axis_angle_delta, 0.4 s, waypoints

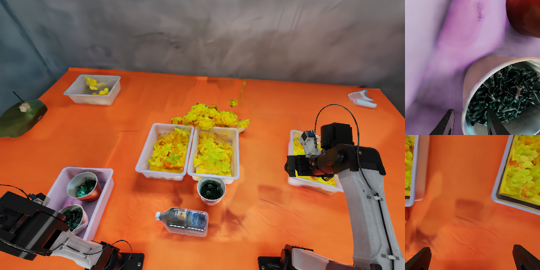R 263 -337 277, 44 1 -90, 1 -100 0, 92. L 107 555 66, 21 -18 -96, 41 -88 25, 38. Camera -88 15 834, 66 -1 -75, 2 -100 3

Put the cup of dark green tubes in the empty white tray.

right position: 0.0 0.0 0.0; rotation: -0.48 0.53 -0.70 0.1; gripper: 9.2
left position: -0.2 1.3 8.9; rotation: 0.90 -0.44 -0.02 2.8; gripper: 4.2
